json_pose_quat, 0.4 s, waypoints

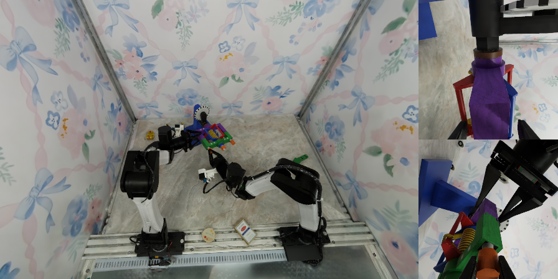R 350 76 160, 88 47 0, -19 36 91, 20. L 447 138 164, 48 -86 -17, 7 -15 99, 47. Camera -123 113 859, 62 -3 -78, -5 -100 1
{"right": {"position": [0.350, 0.076, 0.160], "rotation": [0.482, 0.228, 0.669, 0.519], "gripper": 0.020}, "left": {"position": [0.447, 0.138, 0.164], "rotation": [0.623, 0.742, 0.187, 0.163], "gripper": 0.047}}

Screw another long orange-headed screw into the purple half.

{"right": {"position": [0.348, 0.077, 0.161], "rotation": [0.481, 0.227, 0.668, 0.521], "gripper": 0.017}, "left": {"position": [0.448, 0.138, 0.163], "rotation": [0.622, 0.742, 0.189, 0.164], "gripper": 0.042}}
